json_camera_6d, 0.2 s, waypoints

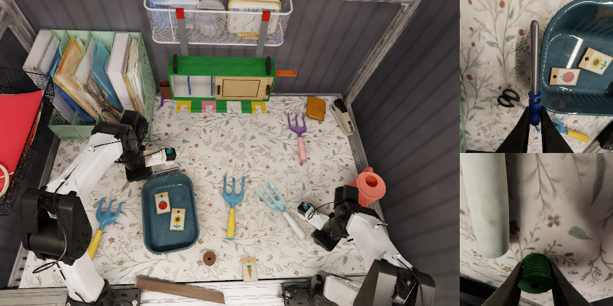R 298 273 883, -6 48 88, 70 -61 38, 37. L -268 68 865, 5 47 88, 31 83 -46, 16. Camera 908, 5 -46 -89
{"right": {"position": [0.298, 0.273, 0.883], "rotation": [-0.713, -0.636, 0.297, 0.699, -0.605, 0.382], "gripper": 0.037}, "left": {"position": [-0.268, 0.068, 0.865], "rotation": [0.950, -0.297, 0.100, 0.309, 0.831, -0.462], "gripper": 0.016}}

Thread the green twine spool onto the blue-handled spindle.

{"right": {"position": [0.298, 0.273, 0.883], "rotation": [-0.713, -0.636, 0.296, 0.699, -0.605, 0.381], "gripper": 0.000}, "left": {"position": [-0.261, 0.045, 0.894], "rotation": [0.988, -0.151, 0.042, 0.153, 0.870, -0.468], "gripper": 0.000}}
